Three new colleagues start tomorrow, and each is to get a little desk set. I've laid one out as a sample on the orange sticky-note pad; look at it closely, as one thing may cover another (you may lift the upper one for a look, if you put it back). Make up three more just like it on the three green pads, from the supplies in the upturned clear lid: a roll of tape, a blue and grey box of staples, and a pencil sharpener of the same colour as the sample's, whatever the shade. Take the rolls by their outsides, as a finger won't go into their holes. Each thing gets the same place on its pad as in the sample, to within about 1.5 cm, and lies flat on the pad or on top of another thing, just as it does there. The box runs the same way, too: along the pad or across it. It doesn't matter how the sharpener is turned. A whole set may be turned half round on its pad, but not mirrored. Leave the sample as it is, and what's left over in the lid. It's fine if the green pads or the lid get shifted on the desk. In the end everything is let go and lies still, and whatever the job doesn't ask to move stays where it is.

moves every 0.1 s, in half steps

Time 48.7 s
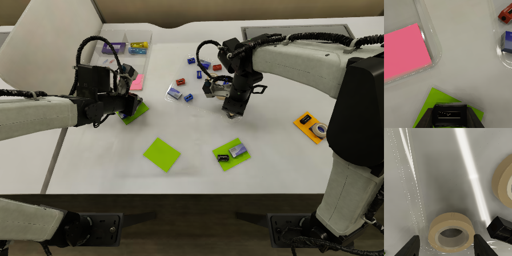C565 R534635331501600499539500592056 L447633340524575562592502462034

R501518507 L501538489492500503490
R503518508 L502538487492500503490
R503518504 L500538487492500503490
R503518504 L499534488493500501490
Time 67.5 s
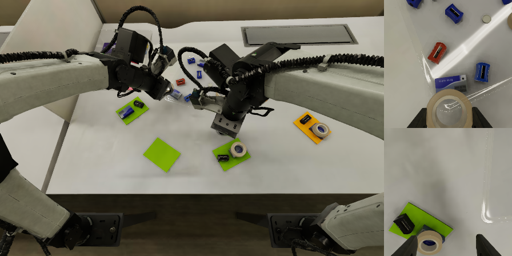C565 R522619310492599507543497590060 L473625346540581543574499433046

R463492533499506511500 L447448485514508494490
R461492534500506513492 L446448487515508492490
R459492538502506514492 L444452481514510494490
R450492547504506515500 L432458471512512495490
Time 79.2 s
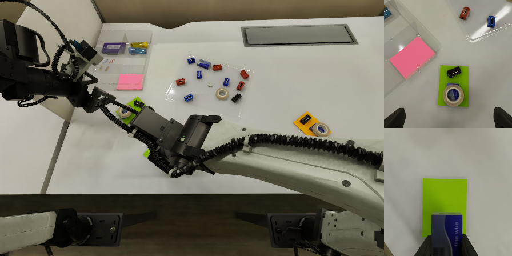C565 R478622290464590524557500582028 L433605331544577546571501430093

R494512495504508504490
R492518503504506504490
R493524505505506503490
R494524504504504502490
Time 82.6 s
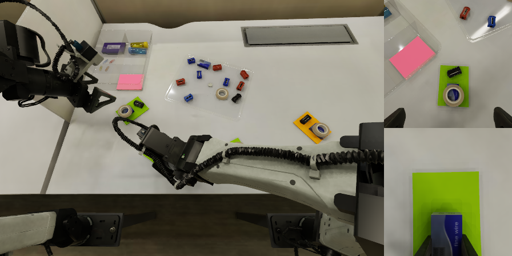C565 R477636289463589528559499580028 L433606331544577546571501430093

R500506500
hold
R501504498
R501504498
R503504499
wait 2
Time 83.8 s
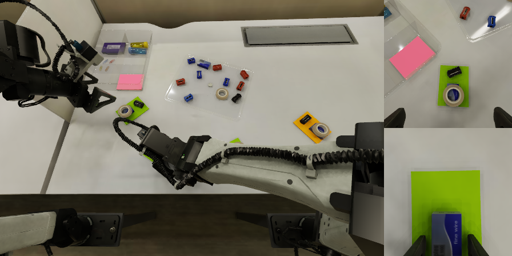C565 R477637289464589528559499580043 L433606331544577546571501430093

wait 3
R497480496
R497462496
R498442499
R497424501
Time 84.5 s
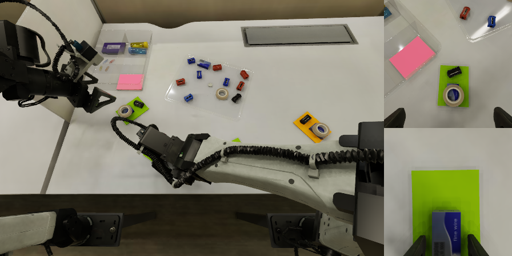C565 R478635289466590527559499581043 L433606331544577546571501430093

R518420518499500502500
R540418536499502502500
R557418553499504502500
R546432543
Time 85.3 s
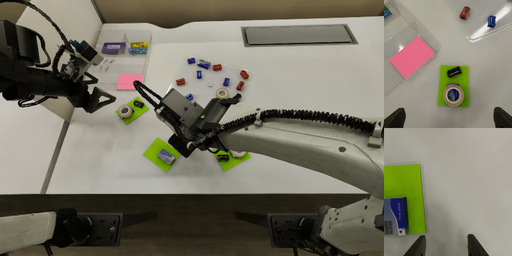C565 R492627303473593525564498577043 L433606331544577546571501430093

R548446544499502502506
R548448542499500502506
R557450548497500501500
R548452539
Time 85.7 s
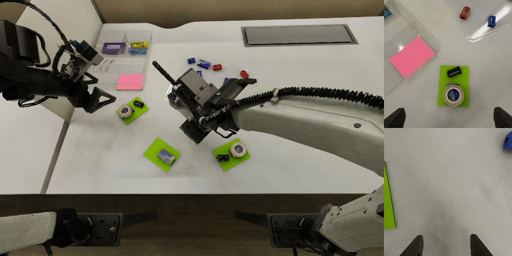C565 R500626310475594524566498575048 L433606331544577546571501430093

R549454540499500502500
R549458540497500501500
R557458548497500501500
R547462541
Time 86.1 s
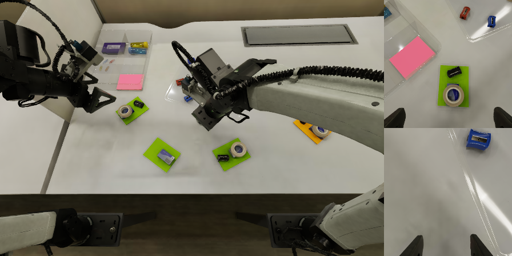C565 R510623320477594524569499572048 L433606331544577546571501430093

R550472538496500498500
R552482535493498496500
R557484544491500496500
R550492534491500496500
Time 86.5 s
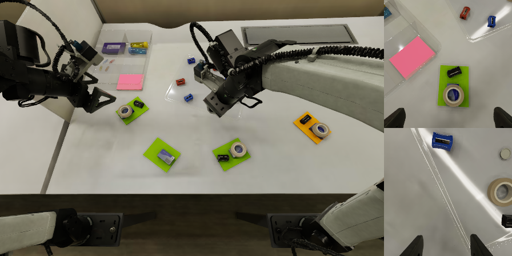C565 R518620328479595524571498570048 L433606331544577546571501430093

R553498533489500495500
R553500533489500495500
R559498543489500495500
R551496532491500496500
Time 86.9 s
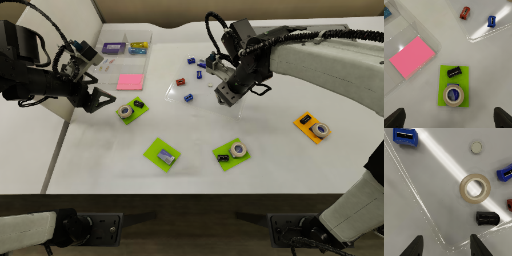C565 R527621336483596522573498568048 L433606331544577546571501430093

R553500533489500495500
R548502530489500495500
R547504532488500496500
R546504525488500496500
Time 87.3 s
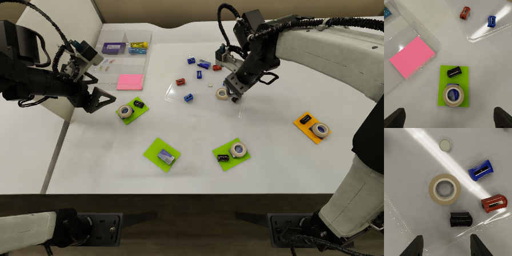C565 R535623344486597520574497567048 L433606331544577546571501430093

R537500511490500497500
R520508501492498498500
R508516493493498501500
R504522493493498501500
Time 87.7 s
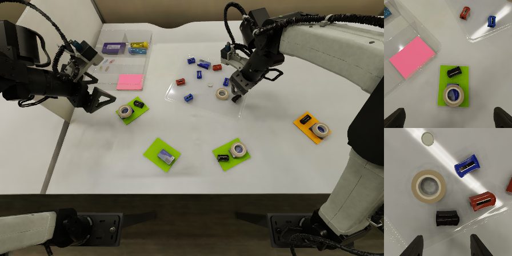C565 R539624346487597518575497566048 L433606331544577546571501430093

R504524493493498501500
R506526492493500501500
R505526494
R507526495
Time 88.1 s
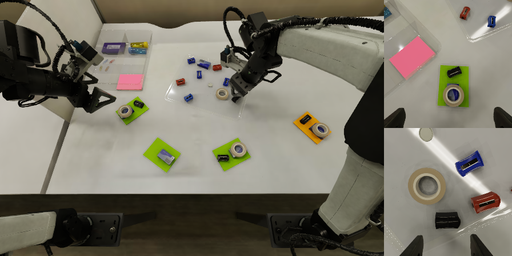C565 R539627346488598517575498567048 L433606331544577546571501430093

R506528496
R504522496
R503516495
R503510495
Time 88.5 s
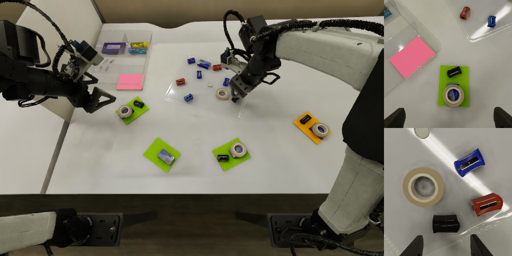C565 R540629346488598517575498566048 L433606331544577546571501430093

R502510492
R502508492
R501506494
hold
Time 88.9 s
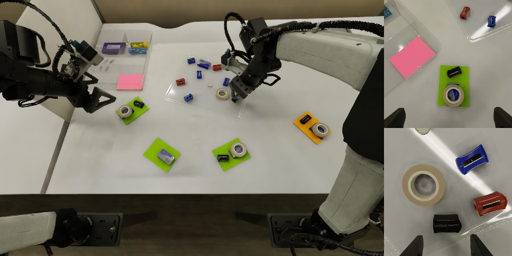C565 R540630346487598515575499566048 L433606331544577546571501430093

hold
hold
hold
R499500506502500501507
R497498514501500503507
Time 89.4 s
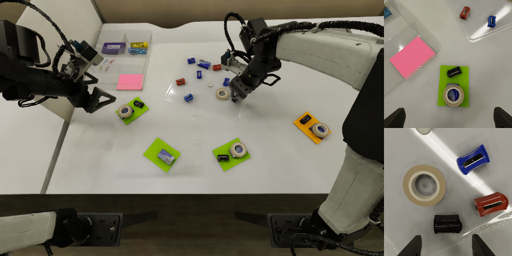C565 R540630346487598515575500567053 L433606331544577546571501430093

R498508508
R500514504499500502500
R499510502
R498514499
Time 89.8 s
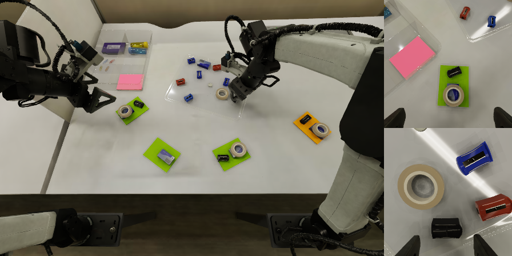C565 R540632346486598514575501566055 L433606331544577546571501430093

R499518497
R498512504
R497512505
R497512505
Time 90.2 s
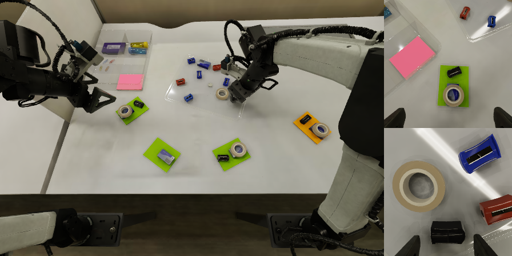C565 R540635345486598514575501566055 L433606331544577546571501430093

R498512504
R498512504
R497510505
R497506505
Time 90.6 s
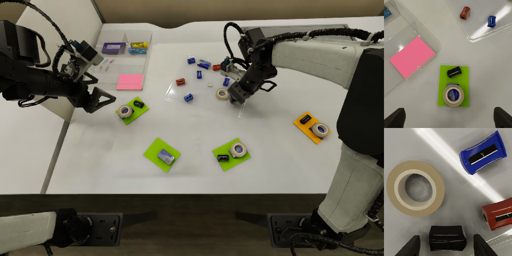C565 R540637345486598514575501566055 L433606331544577546571501430093

R498504504
hold
hold
hold
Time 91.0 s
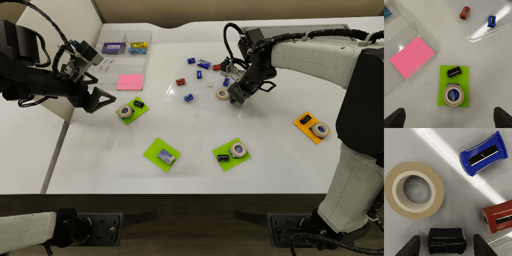C565 R540637346486598514575501566055 L433606331544577546571501430093

hold
R499498502500500500470
R499498502500500500469
R499498502500500500484
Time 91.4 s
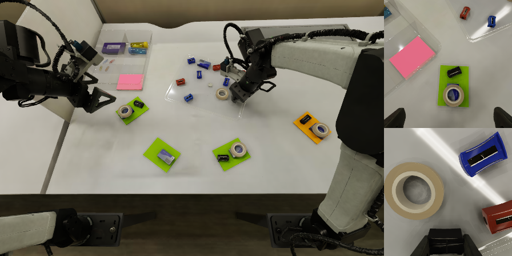C565 R540637346486598514575501566034 L433606331544577546571501430093

R499498502500500500492
R499498502500500500492
R499498502500500500492
R499480502
R499464502
R499446502
R499434502
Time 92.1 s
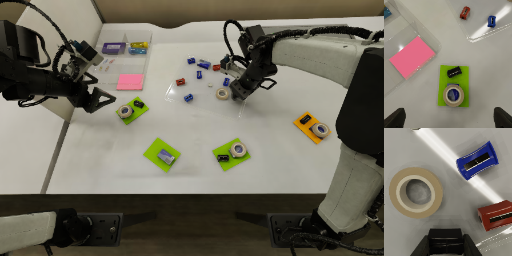C565 R540635347486598514575501566034 L433606331544577546571501430093

R479432483
R457428465
R450428457
R433424451
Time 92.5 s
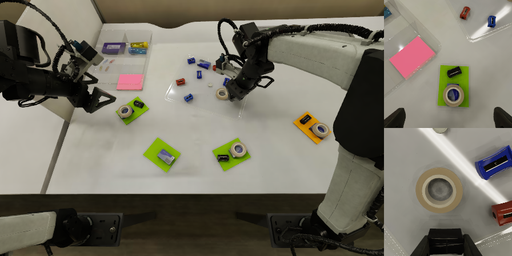C565 R534632343486598510573503568034 L433606331544577546571501430093

R428422451509502500490
R430428452509506500490
R456440467507508499490
R460450464507508499490
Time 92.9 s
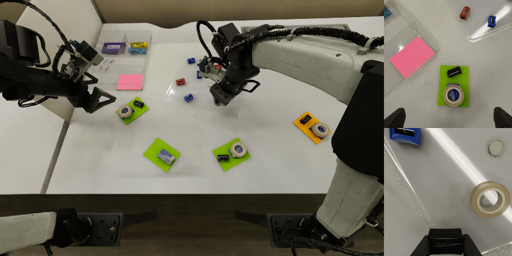C565 R521627335484598510571504571034 L433606331544577546571501430093

R457452461508508497490
R444450455508508497490
R456452463508508497490
R455452460508508497490
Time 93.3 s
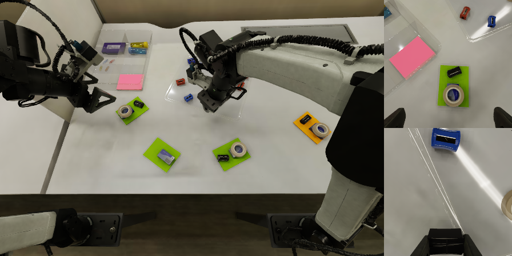C565 R513627330485598509570504571034 L433606331544577546571501430093

R456452463510510498490
R446450460510510498490
R459450471512508499490
R452448470511506501490
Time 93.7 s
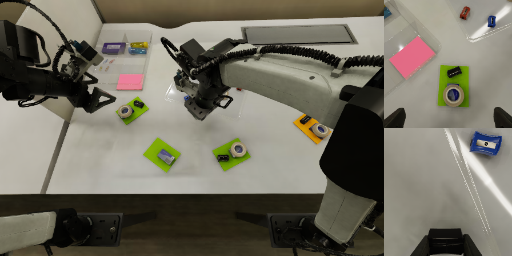C565 R503626322485599509570504572034 L433606331544577546571501430093

R452452472511508501490
R441454466512508499490
R457460474510508498490
R453470468508508497490
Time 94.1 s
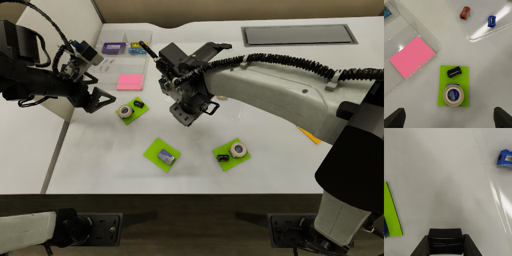C565 R493622316483598511569504573034 L433606331544577546571501430093

R454482466504510496490
R443488461505510494490
R461492472505508494490
R457494465505508494490
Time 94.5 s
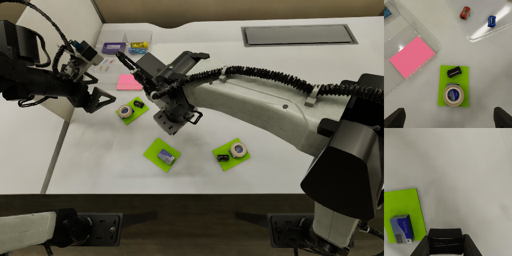C565 R484622309483598511568504573034 L433606331544577546571501430093

R456492467505508494490
R442492464505508494490
R460492473505508494490
R461498467505508494490
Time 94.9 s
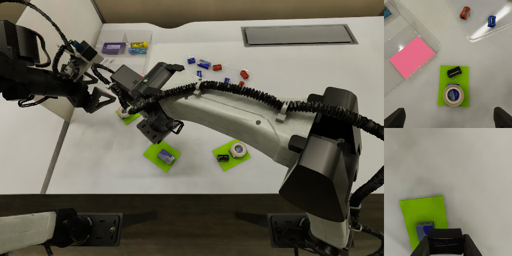C565 R474622304483598511568504573033 L433606331544577546571501430093

R466500470505510494490
R460500473507508495490
R463500475507508495490
R478496480505508494490
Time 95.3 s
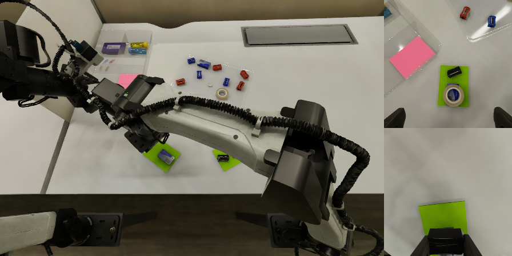C565 R467624299483598511568504573033 L433606331544577546571501430093

R493504492505508494490
R504510502507508495490
R504514504507508495490
R507520504507508495490
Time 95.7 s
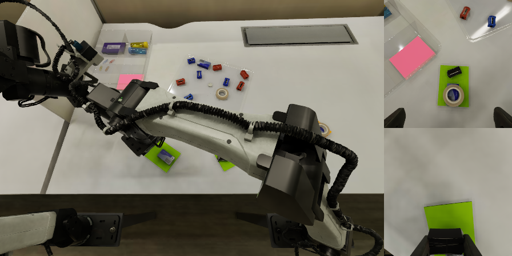C565 R466625297484598511569504573033 L433606331544577546571501430093

R505524503507506495490
R504526502507506495490
R500522504508506497490
R498522504508506497490
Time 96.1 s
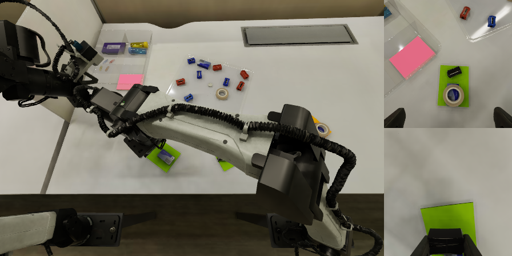C565 R466628297485598510569503572033 L433606331544577546571501430093

R500516504508506497490
R498510504508504497490
R500506504508504497490
R501506503508504497490
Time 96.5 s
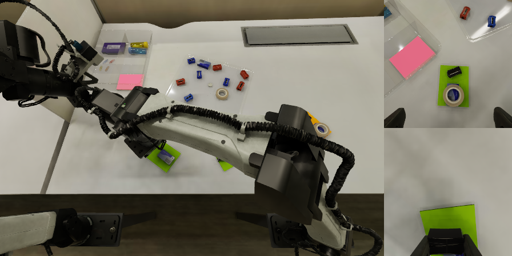C565 R466629297484598510569503572033 L433606331544577546571501430093

R501506503507504495490
R504506502507504495490
R502504501506504496490
R503500504505504498490
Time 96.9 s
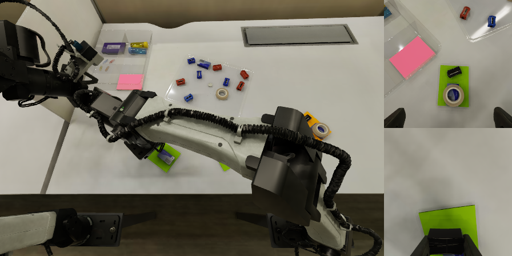C565 R466630297486598513570501572033 L433606331544577546571501430093

R503498504
R503498504
hold
hold
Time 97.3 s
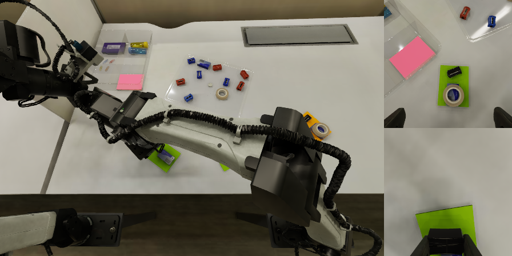C565 R467630297487598514571499571033 L433606331544577546571501430093

R500496500
R498494499
R497494501
R497494501
R497494501
R498494499
R498494499
R499494502
R498494499
R498494499
R500496500
R498494499
R498496499
R498494499
R500492500500500504490
R501504498
R501514498
R501512498499500502490
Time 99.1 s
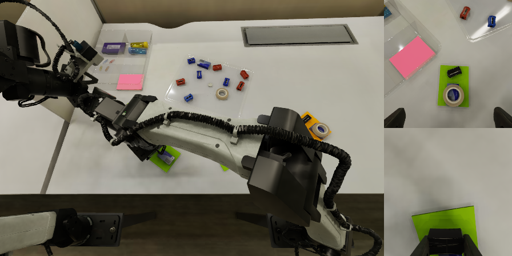C565 R467633297488598514571499571034 L433606331544577546571501430093

R497508501
R495508502
R497508501
R501514498
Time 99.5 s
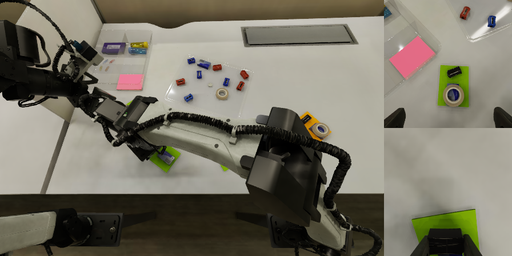C565 R467634297487598514571499571034 L433606331544577546571501430093

R501518498
R501518498
R498516499
R498518499
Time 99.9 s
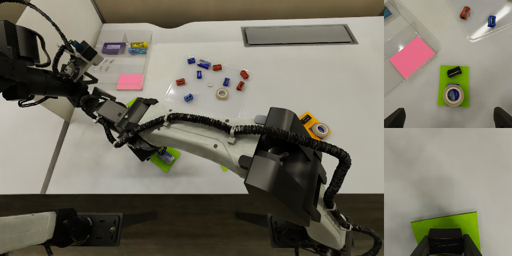C565 R466635298486598515571500571034 L433606331544577546572501430093

R501518498
R504518497
R504518497
R504518496
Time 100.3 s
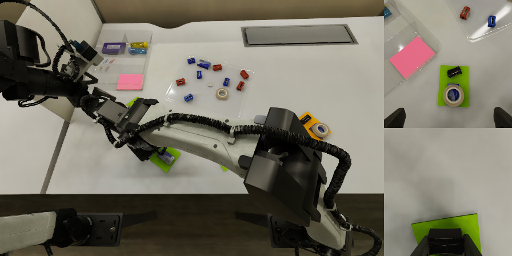C565 R466635298485598515571500571034 L433606331544577546572501430093

R504516496
R504516496
R504514497
R501510498
